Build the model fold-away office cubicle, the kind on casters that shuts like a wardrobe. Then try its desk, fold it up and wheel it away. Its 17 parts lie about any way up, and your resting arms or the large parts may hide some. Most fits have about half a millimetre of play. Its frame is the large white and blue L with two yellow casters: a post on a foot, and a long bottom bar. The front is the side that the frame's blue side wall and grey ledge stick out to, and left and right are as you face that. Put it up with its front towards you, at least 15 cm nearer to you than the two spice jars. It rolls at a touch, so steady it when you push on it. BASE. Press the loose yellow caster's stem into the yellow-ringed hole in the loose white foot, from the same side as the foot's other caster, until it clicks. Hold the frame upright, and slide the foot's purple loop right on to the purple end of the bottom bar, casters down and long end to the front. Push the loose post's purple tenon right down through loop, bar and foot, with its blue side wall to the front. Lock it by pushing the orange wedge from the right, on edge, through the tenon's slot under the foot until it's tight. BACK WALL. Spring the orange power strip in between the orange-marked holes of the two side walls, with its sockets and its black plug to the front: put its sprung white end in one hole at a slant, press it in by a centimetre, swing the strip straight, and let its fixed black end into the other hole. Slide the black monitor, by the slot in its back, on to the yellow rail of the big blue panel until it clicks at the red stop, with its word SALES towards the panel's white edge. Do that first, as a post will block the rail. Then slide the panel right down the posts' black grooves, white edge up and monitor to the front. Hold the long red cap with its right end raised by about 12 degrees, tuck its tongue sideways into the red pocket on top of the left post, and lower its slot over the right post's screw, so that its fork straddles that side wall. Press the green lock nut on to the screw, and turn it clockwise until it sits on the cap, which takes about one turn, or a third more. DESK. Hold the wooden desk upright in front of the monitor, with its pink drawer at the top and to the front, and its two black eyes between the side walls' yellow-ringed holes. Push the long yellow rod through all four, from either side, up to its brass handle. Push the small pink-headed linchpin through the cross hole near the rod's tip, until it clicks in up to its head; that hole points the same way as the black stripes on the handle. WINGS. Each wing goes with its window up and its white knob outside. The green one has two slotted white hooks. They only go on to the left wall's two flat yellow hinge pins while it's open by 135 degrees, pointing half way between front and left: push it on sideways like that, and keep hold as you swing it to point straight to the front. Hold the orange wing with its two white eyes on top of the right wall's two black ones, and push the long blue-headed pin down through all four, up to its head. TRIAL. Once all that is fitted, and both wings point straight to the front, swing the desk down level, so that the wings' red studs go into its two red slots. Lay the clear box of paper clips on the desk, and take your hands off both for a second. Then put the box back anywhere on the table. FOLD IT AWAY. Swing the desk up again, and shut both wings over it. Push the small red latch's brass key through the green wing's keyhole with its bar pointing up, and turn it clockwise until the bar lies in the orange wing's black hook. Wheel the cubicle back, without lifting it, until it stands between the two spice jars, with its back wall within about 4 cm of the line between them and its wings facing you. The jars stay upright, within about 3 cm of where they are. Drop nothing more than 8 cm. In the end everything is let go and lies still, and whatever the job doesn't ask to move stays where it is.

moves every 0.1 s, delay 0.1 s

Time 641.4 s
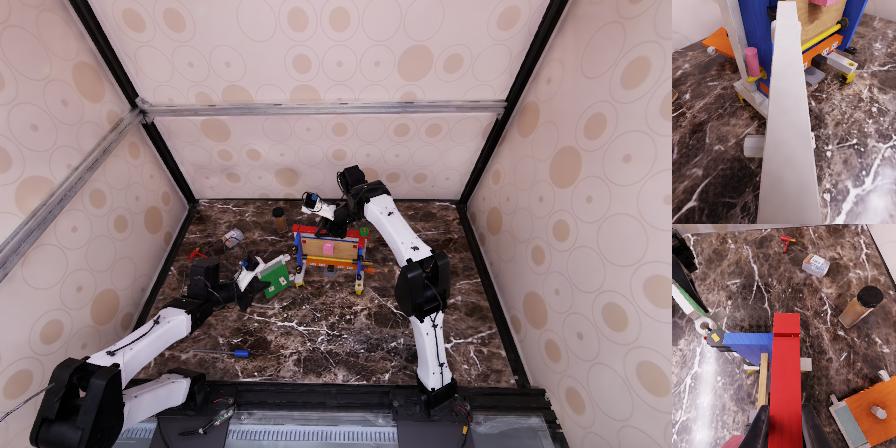C551 R480669379430571507510501599020 L445691349568551553562499421008

L502494505
L501494504
L501496503
hold
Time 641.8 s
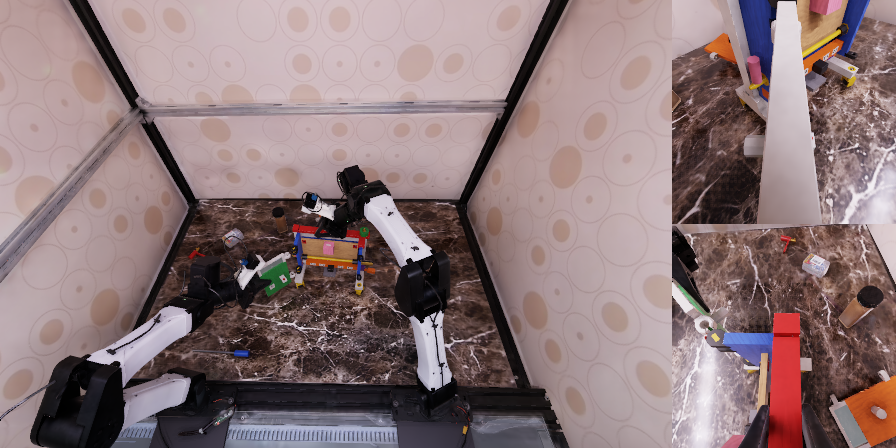C551 R480669379430571507510501599020 L446689350569549554562500421008

hold
hold
hold
hold
